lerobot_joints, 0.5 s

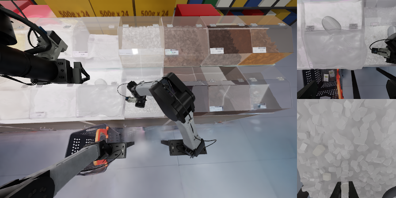R joints 42 132 83 -39 0 -38, 306 42 -64, 2 3 -100, 98 -19 1, 12. L joints 12 77 98 -83 6 11, 277 270 315, 48 -1 -88, -1 -100 0, 92. Camera 52 -1 570, 43 -3 -90, -4 -100 1
{"right_j1.pos": 41.7, "right_j2.pos": 132.0, "right_j3.pos": 82.8, "right_j4.pos": -39.1, "right_j5.pos": -0.2, "right_j6.pos": -37.5, "right_grip.pos": 13, "left_j1.pos": 12.4, "left_j2.pos": 76.8, "left_j3.pos": 97.8, "left_j4.pos": -83.1, "left_j5.pos": 6.4, "left_j6.pos": 11.2, "left_grip.pos": 100}

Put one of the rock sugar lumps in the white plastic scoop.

{"right_j1.pos": 41.7, "right_j2.pos": 129.5, "right_j3.pos": 83.5, "right_j4.pos": -39.9, "right_j5.pos": 0.1, "right_j6.pos": -37.5, "right_grip.pos": 8, "left_j1.pos": 12.4, "left_j2.pos": 76.8, "left_j3.pos": 97.8, "left_j4.pos": -83.1, "left_j5.pos": 6.4, "left_j6.pos": 11.2, "left_grip.pos": 100}
